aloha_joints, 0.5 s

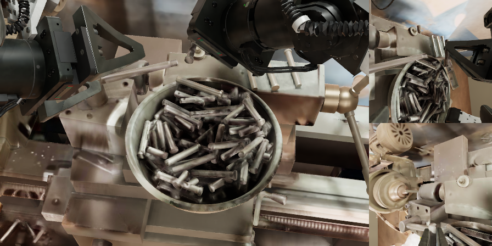R joints 36 86 87 -44 -5 58, 332 -50 290, 54 50 -68, -13 -75 -65, 7. L joints -35 69 71 -35 21 -51, 261 50 311, 43 -74 -51, -15 -62 77, 93. Camera -65 -38 683, 56 1 -83, 0 -100 -2
[-0.613, 1.211, 1.235, -0.605, 0.369, -0.883, 0.98, 0.624, 1.503, 1.527, -0.774, -0.092, 1.013, 0.08]

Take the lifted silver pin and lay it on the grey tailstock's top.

[-0.543, 1.151, 1.209, -0.667, 0.450, -0.822, 1.00, 0.567, 1.794, 1.906, -1.223, 0.002, 0.621, 0.00]
